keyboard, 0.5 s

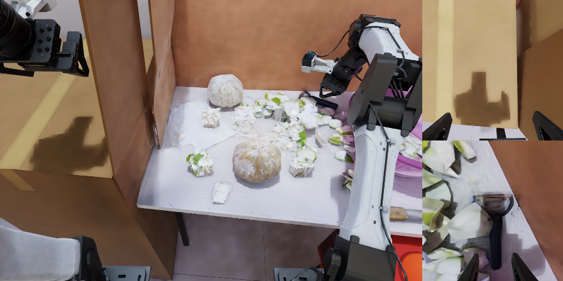R 365 501 632, -9 95 31, 53 -22 82, 39. L -268 245 366, 0 88 48, 100 1 -2, 95. Camera 568, 0 76 64, 100 0 0

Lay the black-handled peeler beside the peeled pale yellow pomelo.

R> d8 f33 w9 x1
